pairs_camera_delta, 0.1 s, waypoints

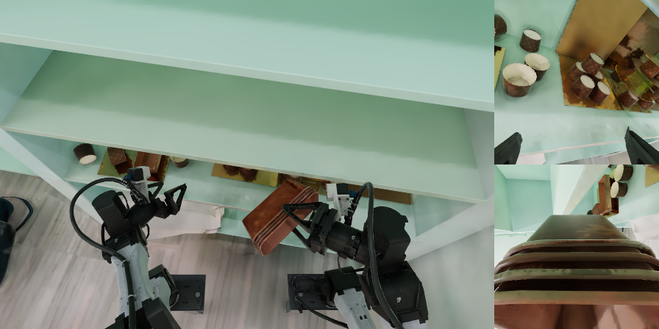R 90 109 630, -84 -32 43, 20 56 81, 73. L -214 62 845, 51 -56 65, 82 7 -57, 91. Camera 917, 2 -48 -88

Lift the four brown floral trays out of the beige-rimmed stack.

R: position x=-14 y=-28 z=-15 rotation rx=+4.3 ry=-1.2 rz=-1.7 grip=-3 | L: position x=+33 y=+6 z=-27 rotation rx=-1.1 ry=+7.7 rz=+0.5 grip=+1
